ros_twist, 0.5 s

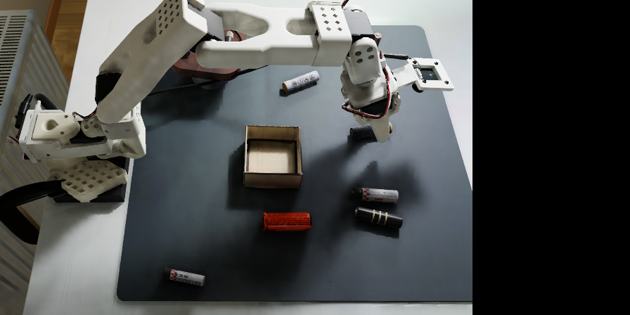R 315 30 36, 35 6 -93, -19 98 -1, 27. Camera 150 -281 476, 0 52 -85, 100 -1 0

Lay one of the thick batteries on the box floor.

twist: {linear: {x: -0.001, y: 0.001, z: -0.017}, angular: {x: 0.00, y: -0.03, z: 0.02}}
gripper: {position: 0.027}
